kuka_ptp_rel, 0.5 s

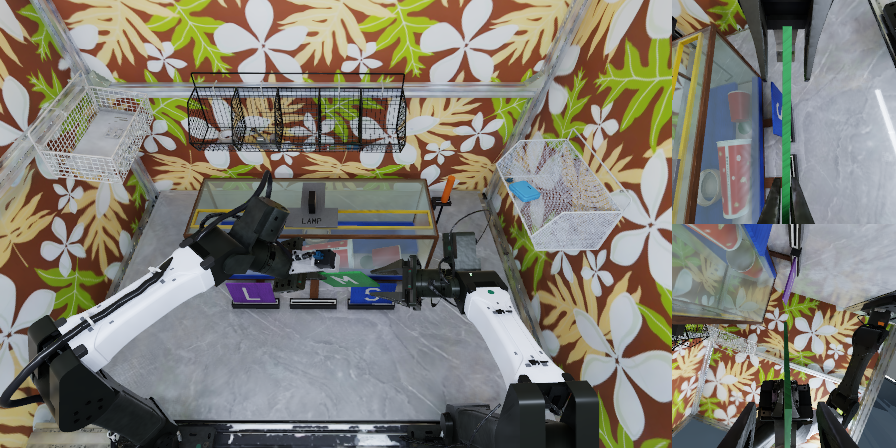R joints 2 71 50 -32 -68 109, 264 -140 231, 19 93 -32, -95 10 -30, 42. L joints -41 90 85 -45 26 53, 266 -23 263, 15 -71 -69, -95 10 -30, 4. Camera -118 -54 895, 63 0 -77, -1 -100 0

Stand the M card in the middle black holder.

R: PTP_REL {A1 -10.14, A2 4.59, A3 10.40, A4 -29.43, A5 -1.83, A6 -26.08}
R: GRIP(43.2)
L: PTP_REL {A1 -0.03, A2 0.26, A3 -0.04, A4 -0.05, A5 0.04, A6 0.05}
L: GRIP(0.0)
